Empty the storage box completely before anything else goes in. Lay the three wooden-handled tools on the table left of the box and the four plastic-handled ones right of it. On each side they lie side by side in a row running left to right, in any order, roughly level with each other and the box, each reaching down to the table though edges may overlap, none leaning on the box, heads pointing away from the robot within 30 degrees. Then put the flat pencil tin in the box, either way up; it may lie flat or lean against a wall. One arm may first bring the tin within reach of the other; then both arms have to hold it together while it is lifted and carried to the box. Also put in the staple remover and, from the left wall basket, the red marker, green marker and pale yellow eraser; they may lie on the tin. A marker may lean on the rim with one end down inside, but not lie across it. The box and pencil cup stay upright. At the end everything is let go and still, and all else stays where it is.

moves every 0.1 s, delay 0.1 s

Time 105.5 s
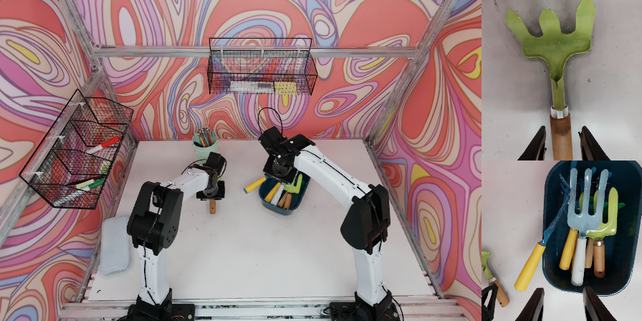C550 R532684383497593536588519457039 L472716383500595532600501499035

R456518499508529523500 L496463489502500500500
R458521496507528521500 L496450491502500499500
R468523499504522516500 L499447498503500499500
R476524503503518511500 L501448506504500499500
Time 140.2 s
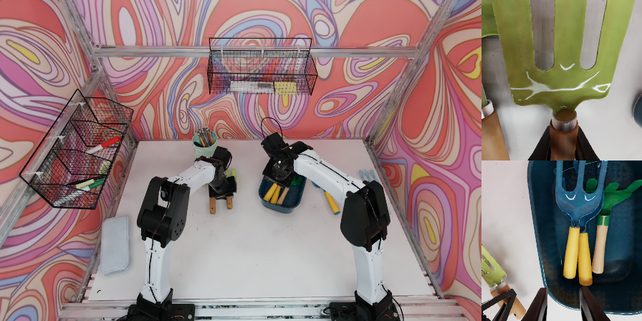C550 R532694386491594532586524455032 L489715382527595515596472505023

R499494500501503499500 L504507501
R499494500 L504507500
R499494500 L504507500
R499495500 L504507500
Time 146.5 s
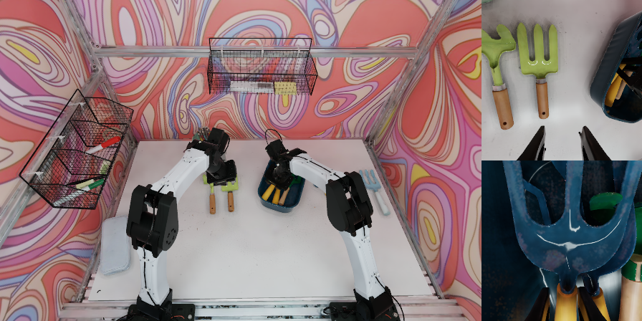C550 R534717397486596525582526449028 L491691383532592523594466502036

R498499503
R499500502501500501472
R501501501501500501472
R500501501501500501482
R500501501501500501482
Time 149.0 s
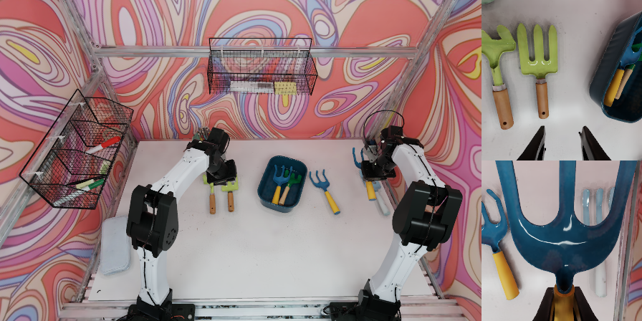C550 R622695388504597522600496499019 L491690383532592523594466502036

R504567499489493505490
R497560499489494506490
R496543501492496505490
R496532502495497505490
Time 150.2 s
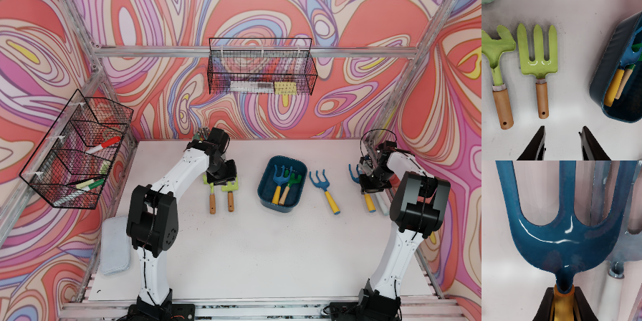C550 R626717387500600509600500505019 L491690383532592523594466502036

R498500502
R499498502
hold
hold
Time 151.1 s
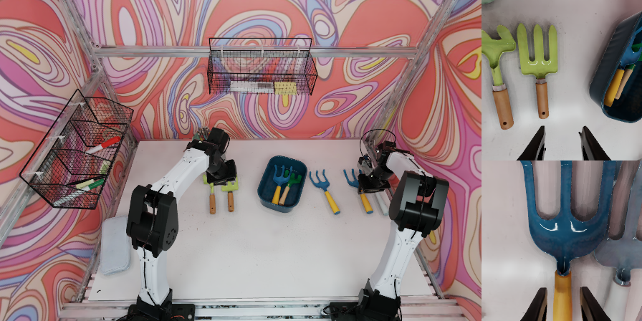C550 R625717388498599510600502506033 L491690383532592523594466502036

R497456487501503500500
R499432492505506498500
R486418505511511498500
R470415515515514497500
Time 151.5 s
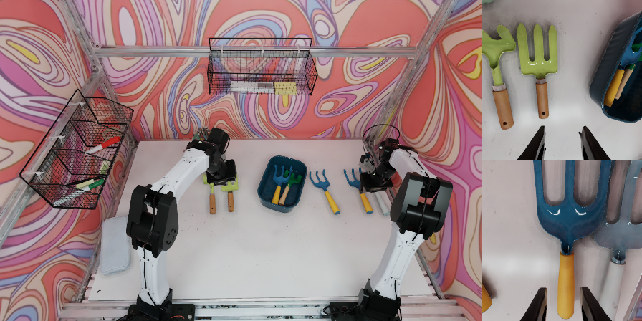C550 R624708386498600509600502504033 L491690383532592523594466502036

R443443506512516499500
R422471497507516501500
R414493489503518503500
R418500490503520502500
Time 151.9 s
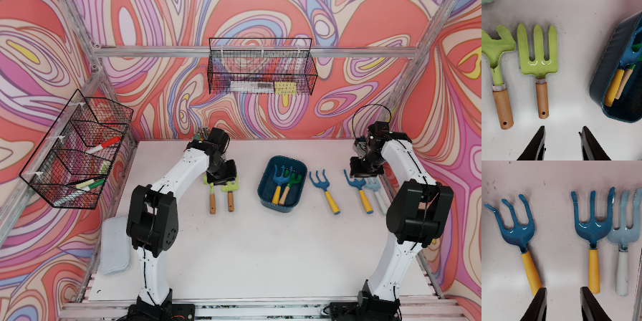C550 R605692389498598520600502496033 L491690383532592523594466502036

R423498494506522501500
R425494496508522501500
R426491497509522501500
R426491497510521501500
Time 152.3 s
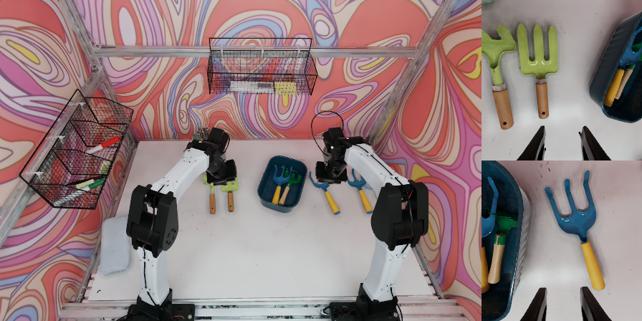C550 R579696386498598518599504486033 L491690383532592523594466502036

R427493499509519501500
R426495503509517501500
R437499506508515500500
R449503504505513499500
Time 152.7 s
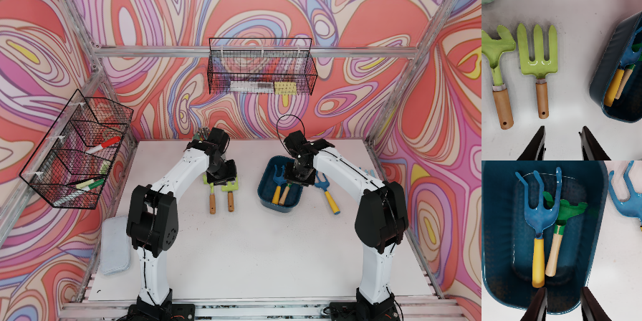C550 R548694384498597525597509476033 L491690383532592523594466502036

R471502502504511498500
R485499504504509498500
R498498503503507497500
R503498503503506497500
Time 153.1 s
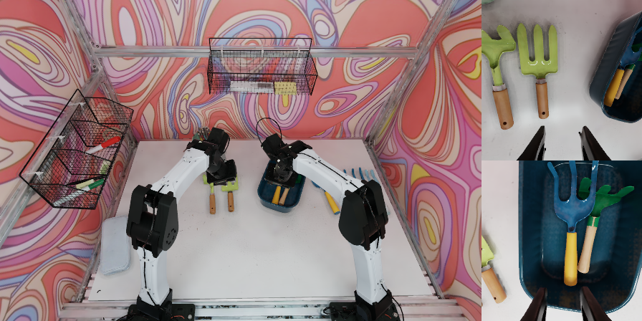C550 R535695384498596526595510471033 L491690383532592523594466502036

R504499503503504497500
R504500502503504497500
R504500502503503497500
R504500501503503497500
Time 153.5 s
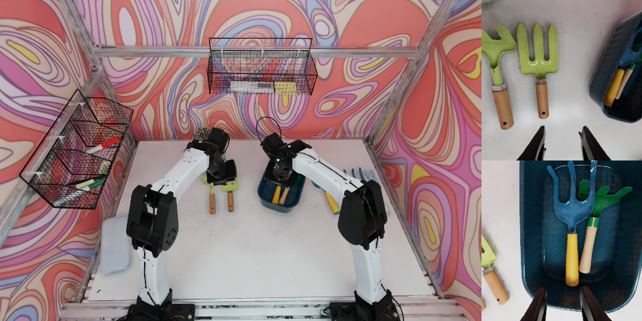C550 R535695384498596527594511469033 L491690383532592523594466502036

R503500501502502497500
hold
hold
hold
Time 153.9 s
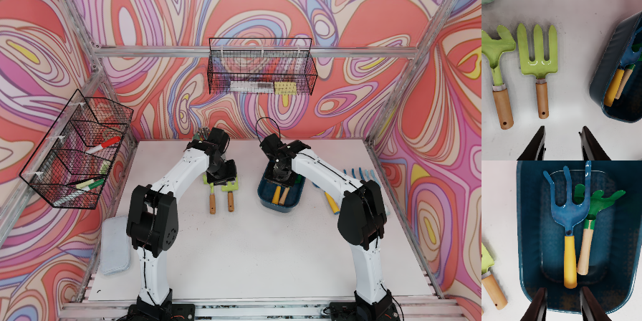C550 R536695385501596529594509467033 L491690383532592523594466502036

hold
hold
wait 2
R501510506500497498500
R502520513500495495500
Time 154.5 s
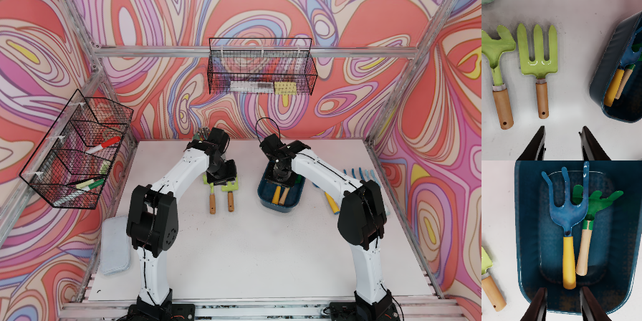C550 R536695385502596529594508467033 L491690383532592523594466502036

R505535518498494493500
R508547521496494491500
R508543519496495492500
R508533518497497495500
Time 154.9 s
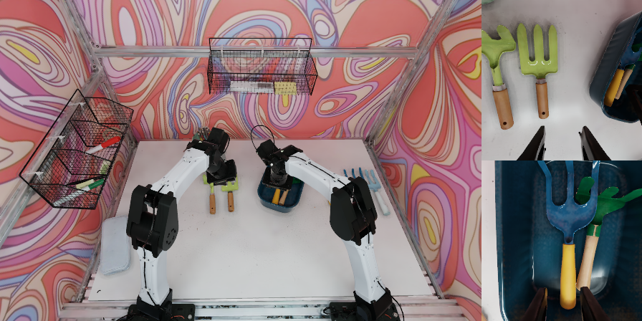C550 R536707387507597525596500471033 L491690383532592523594466502036

R506521516499499497500
R505516515499499498500
R504514513
R504513510499499498500
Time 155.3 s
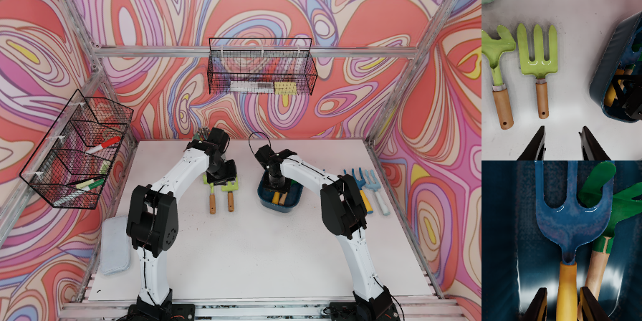C550 R537716390511597521596495472033 L491690383532592523594466502036

R505508508
R504502508
R504499508
R504498508
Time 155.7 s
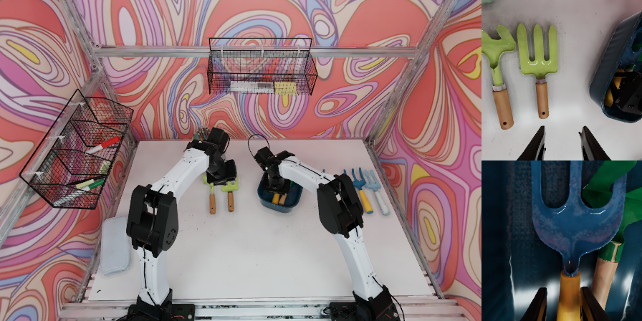C550 R537719390512597520596494472033 L491690383532592523594466502036

R504499507
R504499506
R504500505
R503501502
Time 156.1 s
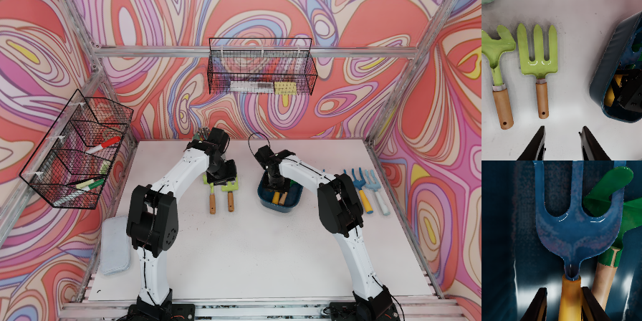C550 R538718392512597521596495473033 L491690383532592523594466502036

R502501500
hold
R501500498
hold
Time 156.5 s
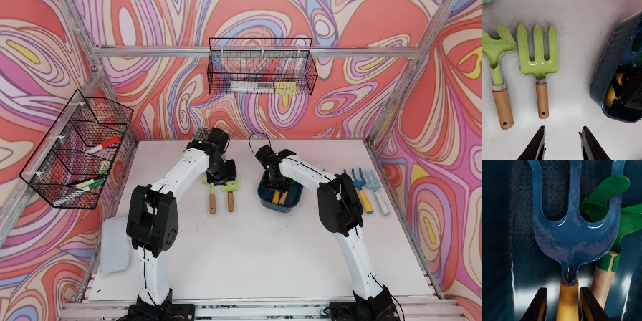C550 R538719392512597521596494473033 L491690383532592523594466502036

hold
hold
R502500499500501500467
R504501499500501500467
R503500499500500501482
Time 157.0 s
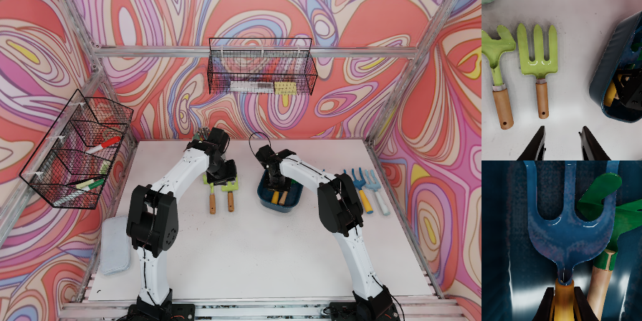C550 R539719392513597521596493473019 L491690383532592523594466502036

R503500499500500501482
R505490496500501501482
R508480493501501501490
R512465489
R514450486500500501490
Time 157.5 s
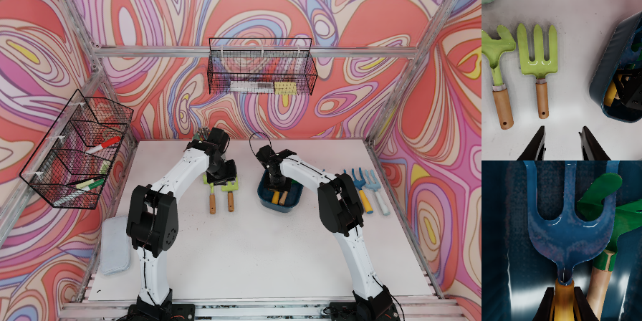C550 R539718392513597521596493473019 L491690383532592523594466502036

R506426503507495505490
R497410520515490509490
R519420520517485510490
R545437509515482509490
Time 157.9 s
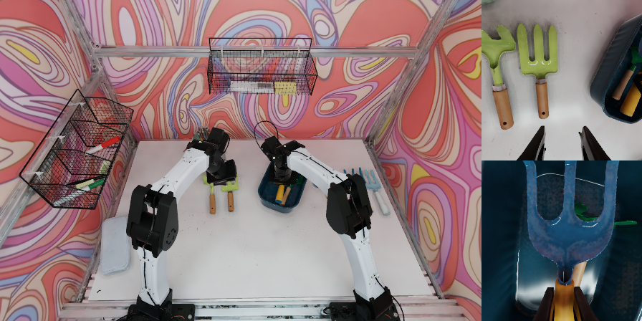C550 R542704393510596525597496477019 L491690383532592523594466502036

R570463495511480506490
R576478496511479505490
R570486499512476505490 L509501503503502502500
R564486501514474506490 L519502507507504504500
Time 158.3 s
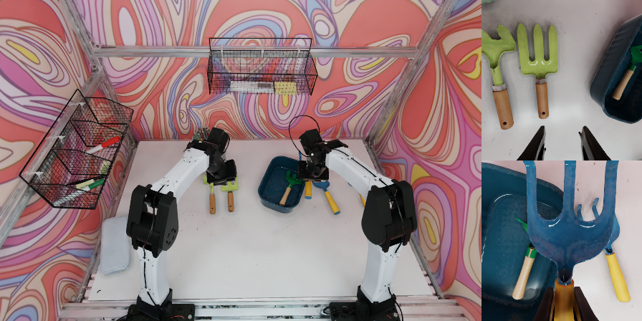C550 R569696389504595530599499489019 L491690383532592523594467502036

R564484505517476506490 L540504507510508506500
R567482508519479505490 L556507507512512507500
R558496509516484505490 L570512506513515509500
R548511508512487504490 L574515505513516510500
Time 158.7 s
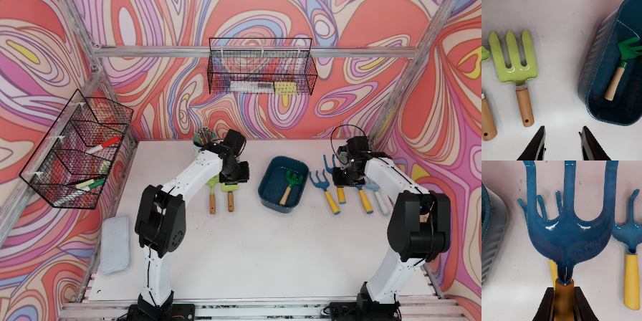C550 R597699387498594535600502501019 L504690383530591528595472489036

R525529505505490505490 L573514506514516509500
R507542503500491506490 L571513506514516509500
R494543504497493506490 L559511507512513507500
R491536504497494506490 L549510508511511506500
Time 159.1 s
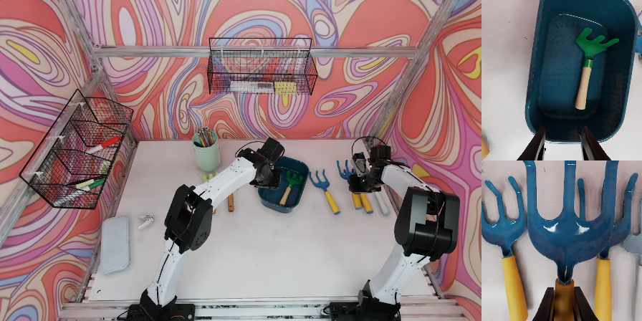C550 R610709385495594533600504505019 L530694382530589534593481468036

R490518507500496506490 L529510505507507505500
R491508509503497505490 L517509504505504505500
R492500510505498505490 L504509504502502504500
R492496510506498504490 L500508504501501504500
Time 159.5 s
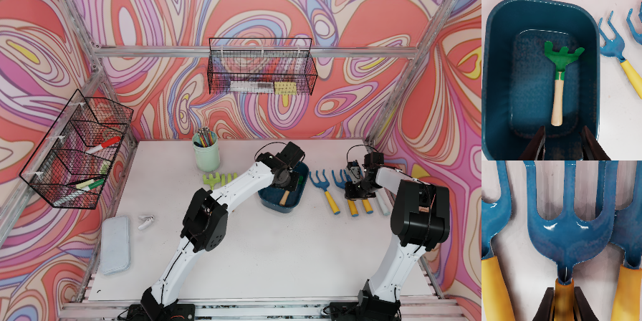C550 R609719384492596527600506507019 L543694382532587538590485459036

R492495509505498504490 L498509502500501503500
R492495508505498504490 L498510502500501503500
R492495507504498504490 L498511502500501503500
R492495507504498504490 L498510501500501503500
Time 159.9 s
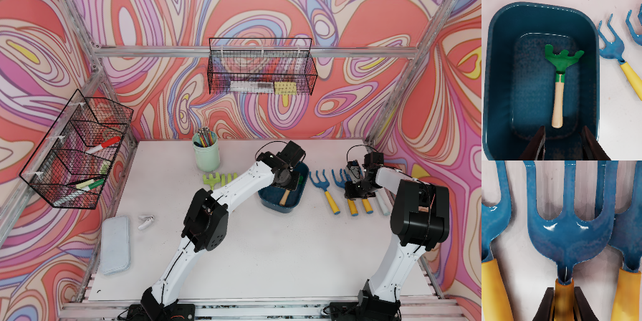C550 R609718385492596528600506507019 L543694383532587539590486458036

R493496506504498504490 L499510501
R495496505503499503490 L499508501
R497497503 L499505500
R498498501
